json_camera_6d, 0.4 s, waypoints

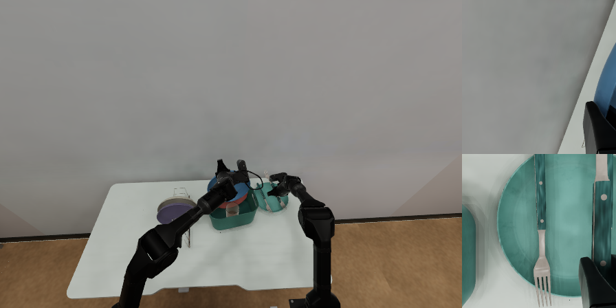R 243 214 1118, -11 42 90, 96 -19 21, 12. L -29 79 898, -5 -18 98, 24 95 18, 3. Camera 1056, 2 -70 -72
{"right": {"position": [0.243, 0.214, 1.118], "rotation": [-0.258, -0.888, 0.382, 0.960, -0.189, 0.208], "gripper": 0.012}, "left": {"position": [-0.029, 0.079, 0.898], "rotation": [0.969, -0.248, 0.004, 0.243, 0.953, 0.183], "gripper": 0.003}}

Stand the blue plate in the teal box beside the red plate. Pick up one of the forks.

{"right": {"position": [0.242, 0.214, 1.118], "rotation": [-0.258, -0.890, 0.377, 0.960, -0.192, 0.203], "gripper": 0.007}, "left": {"position": [0.002, 0.096, 0.933], "rotation": [0.968, -0.188, 0.164, 0.134, 0.947, 0.293], "gripper": 0.000}}
